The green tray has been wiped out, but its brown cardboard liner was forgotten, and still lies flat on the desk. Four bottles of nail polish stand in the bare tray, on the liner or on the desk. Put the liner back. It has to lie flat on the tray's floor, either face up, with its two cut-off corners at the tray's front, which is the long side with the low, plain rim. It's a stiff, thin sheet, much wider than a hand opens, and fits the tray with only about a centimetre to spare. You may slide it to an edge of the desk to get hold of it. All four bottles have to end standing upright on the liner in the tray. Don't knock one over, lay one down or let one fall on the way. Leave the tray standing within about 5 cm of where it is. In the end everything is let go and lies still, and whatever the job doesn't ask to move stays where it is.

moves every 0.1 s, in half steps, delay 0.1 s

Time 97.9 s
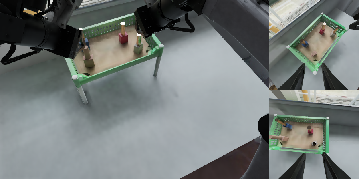C559 R511591357469581550585500553045 L465589340525578558591500460045

R508462489 L496474492
R504472495 L498482496
R500490500 L500494500
R499506502
R499510504 L500504503
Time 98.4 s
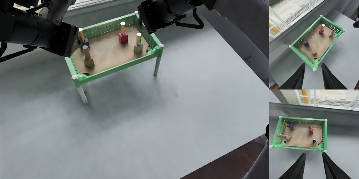C559 R512585355468579552585500553045 L465585338526577559591500459045

R499510504 L500504503
R498510503 L500504503
R498510503 L502504501
R498510503 L502504501
R499510504 L500504503
R498510503 L500504503
R498510503 L500504503
R498508503 L502504501
R498508503 L500504503
R498510503 L500504503
R498508503
R498508503
R498508503
R499504502
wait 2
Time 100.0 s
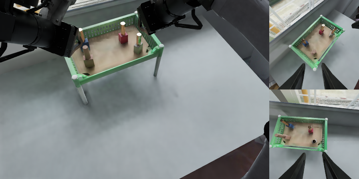C559 R512586355468580551585500553045 L465585338526577559591500459045

hold
hold
hold
hold
hold
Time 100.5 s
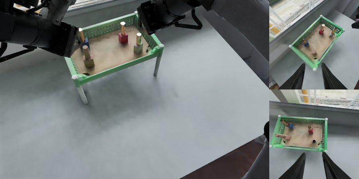C559 R512586355468580551585500553045 L465585338526577559591500459045

hold
hold
hold
hold
hold
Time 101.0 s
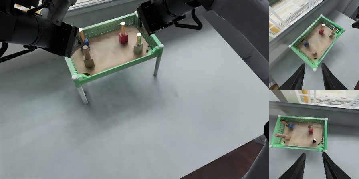C559 R512586355468580551585500553045 L465586338526577559591500459045

done
